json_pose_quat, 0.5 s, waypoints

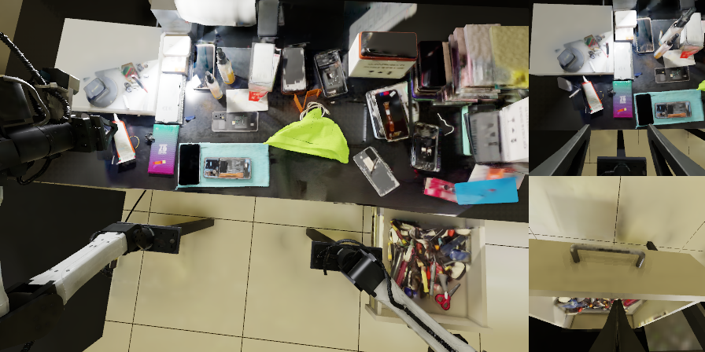R -223 -645 -122, 31 6 -95, -13 99 2, 0. L 274 325 273, 49 0 -87, 1 -100 0, 70. Camera 134 -83 759, 13 6 -99, 9 -99 -4
{"right": {"position": [-0.223, -0.645, -0.122], "rotation": [0.158, -0.061, 0.985, 0.019], "gripper": 0.000}, "left": {"position": [0.274, 0.325, 0.273], "rotation": [0.001, -0.968, -0.002, -0.252], "gripper": 0.070}}

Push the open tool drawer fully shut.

{"right": {"position": [-0.288, -0.590, -0.112], "rotation": [0.241, -0.054, 0.969, 0.020]}, "left": {"rotation": [-0.001, -0.968, -0.004, -0.250]}}
